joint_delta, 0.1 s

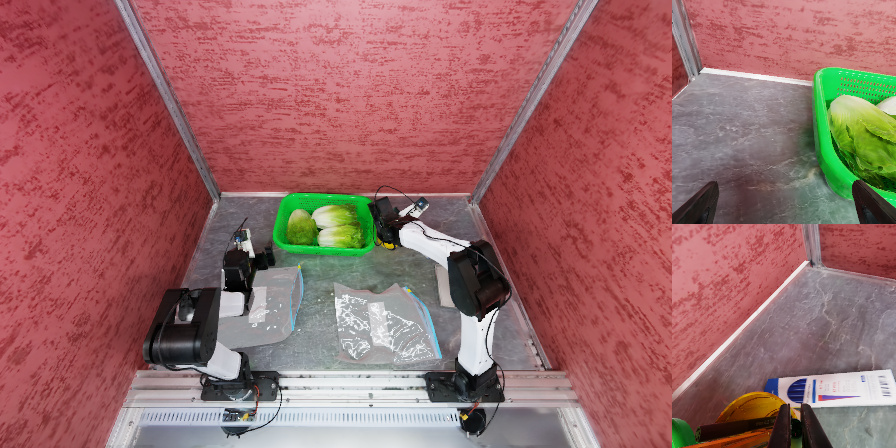R joints 27 115 86 -25 54 67, 485 -205 161, 68 -57 -47, -72 -64 -26, 9. L joints 2 88 21 50 0 -7, 393 316 124, 95 2 -30, 6 -99 12, 93. Camera -120 49 882, 63 0 -78, 0 -100 1

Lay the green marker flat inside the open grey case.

R477427588392478466491
